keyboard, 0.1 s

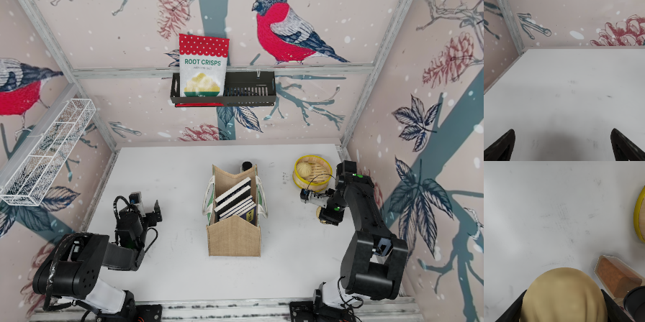R 291 797 419, -8 98 15, 39 -11 92, 63. L -388 824 474, -19 28 94, 98 8 18, 93. Camera 912, -1 77 64, 100 1 0

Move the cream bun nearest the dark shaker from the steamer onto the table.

R> d6 f22 s8 k1 j1 x6
